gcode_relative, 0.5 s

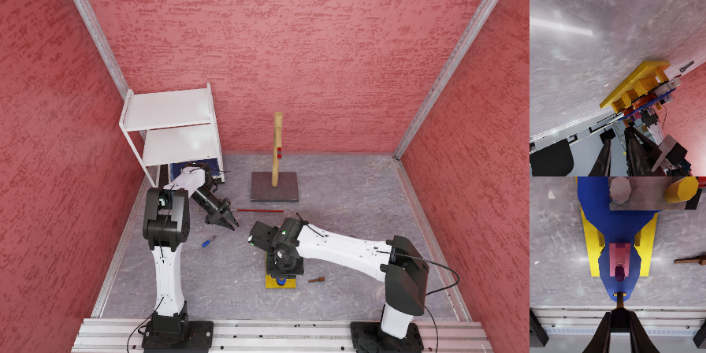R 147 -1 108, -4 1 -100, 0 -100 -1, 18. L 317 162 94, -40 -67 -62, 53 -72 44, 16. Camera -116 57 901, 63 0 -77, 1 -100 1

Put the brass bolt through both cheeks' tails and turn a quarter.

T1 G91 G1 X0.2 Y-0.6 Z-6.8 A0.0 B0.0 C0.0 S4.3
T2 G91 G1 X0.0 Y0.0 Z0.0 A0.0 B0.0 C0.0 S15.1
